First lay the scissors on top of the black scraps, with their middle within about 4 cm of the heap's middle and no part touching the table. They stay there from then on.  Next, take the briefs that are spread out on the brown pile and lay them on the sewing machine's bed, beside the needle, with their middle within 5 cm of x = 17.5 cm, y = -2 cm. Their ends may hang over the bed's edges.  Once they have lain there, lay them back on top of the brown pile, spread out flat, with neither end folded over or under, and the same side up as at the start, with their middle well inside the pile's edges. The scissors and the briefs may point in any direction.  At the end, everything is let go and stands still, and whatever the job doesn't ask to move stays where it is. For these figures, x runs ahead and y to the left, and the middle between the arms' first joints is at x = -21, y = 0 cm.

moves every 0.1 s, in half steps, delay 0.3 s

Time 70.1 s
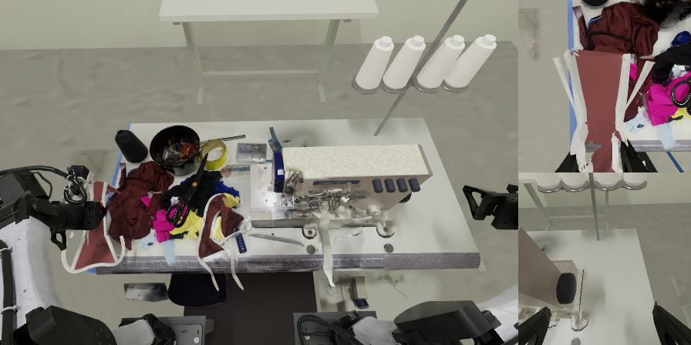C562 R624628309497554584600502502092 L396666309500590543600500500033

hold
hold
hold
hold
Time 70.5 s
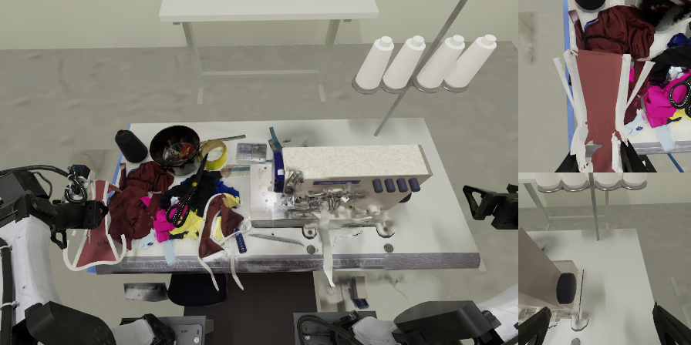C562 R624628309497554584600502502092 L396666310502589545600499498033

L497524518
L496546536
L501564548496496498490
L507568550492496499490
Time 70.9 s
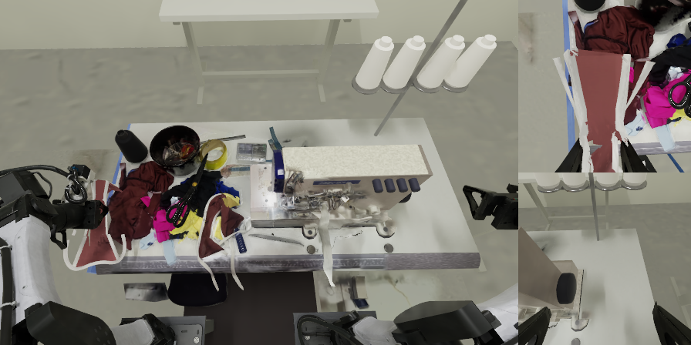C562 R624628309497554584600502502092 L395666311501589546600500497033

L508558554490494499490
L504550556488492501490
L498534566488492503490
L491514577492492507490
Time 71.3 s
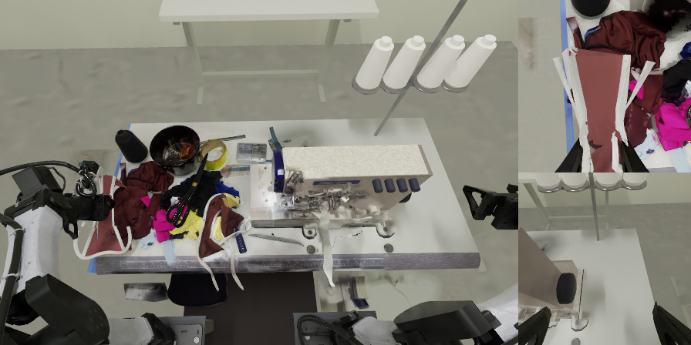C562 R624628309497554584600502502092 L395678320503589545600499496033

L488496561496492506490
L491496551494492506490
L493498547494494506490
L497500548492494507490
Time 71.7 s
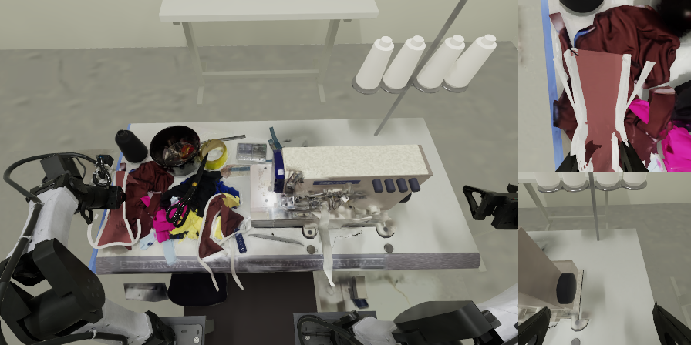C562 R624628309497554584600502502092 L396685329504592539600497496033

L498500534492494505490
L496496530494494504490
L494494526496494506490
L496494526496496506490
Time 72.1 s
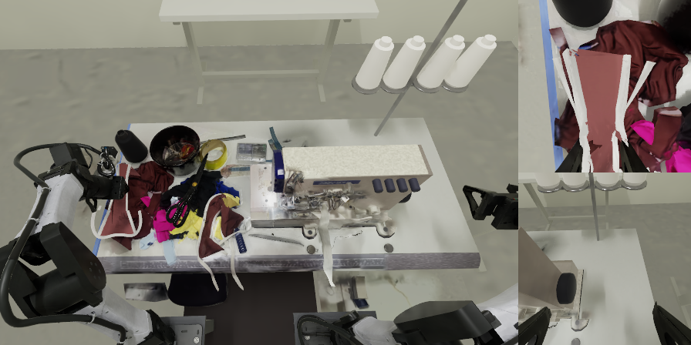C562 R624628309497554584600502502092 L396687335503593536600498497033

L500494524494496504490
L500494526494496504490
L498494526496496506490
L498496524496496506490
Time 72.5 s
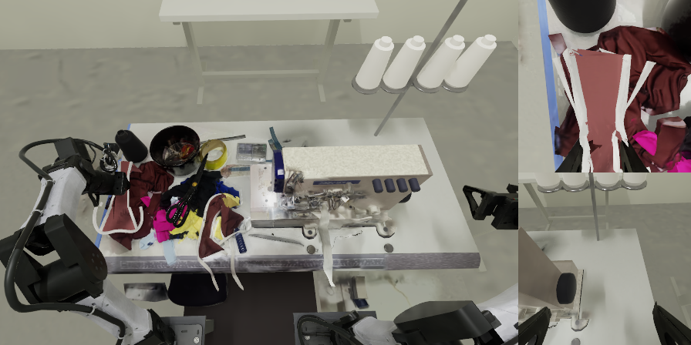C562 R624628309497554584600502502092 L395688338503594534600498497033

L499494516496496506490
L499492512496494504490
L499490510498496504490
L499490510498496504490
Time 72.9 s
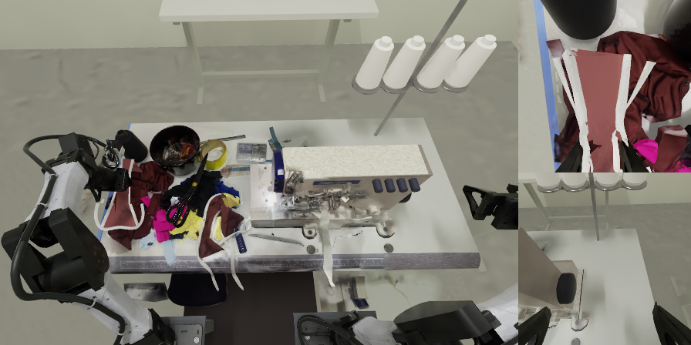C562 R624628309497554584600502502092 L395689341503595532600498497033

L499490508498496504490
L499490508498496506490
L499492508
L498494504
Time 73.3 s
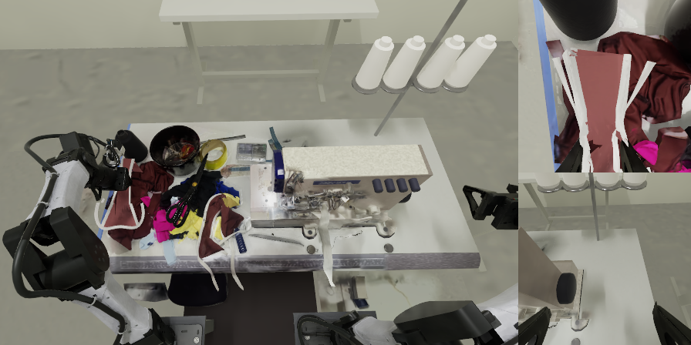C562 R624628309497554584600502502092 L395689341503595532600498498033

hold
hold
hold
hold
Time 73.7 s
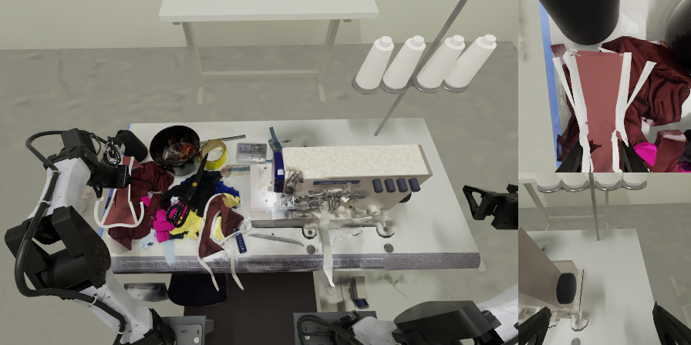C562 R624628309497554584600502502092 L395688342500595531600500499033

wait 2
L505510478496500498490
L507518455492502499490
L510524435488502497490
L509518425488502499490
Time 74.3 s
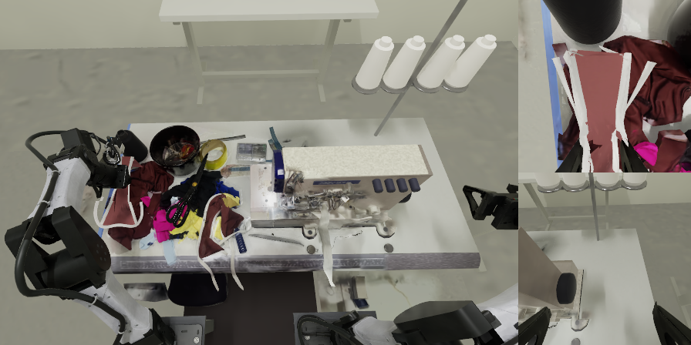C562 R624628309497554584600502502092 L395688342500595531600501499032

L505500427494502502490
L499492426496502504490
L495488448498502506490
L497496458494504506490
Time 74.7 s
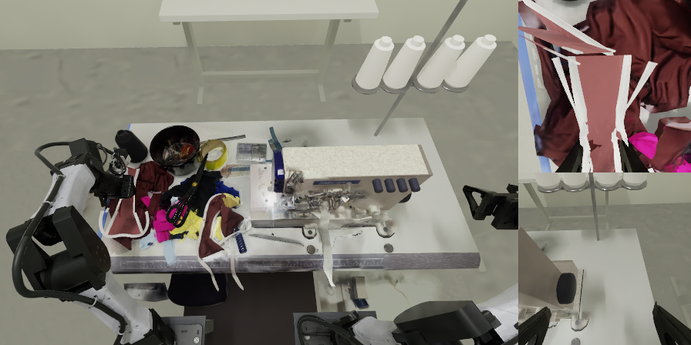C562 R624628309497554584600502502092 L398694334503597522600497499032

L501504460488504505490
L503504460488504505490
L506508472482504503490
L509512479478502503490
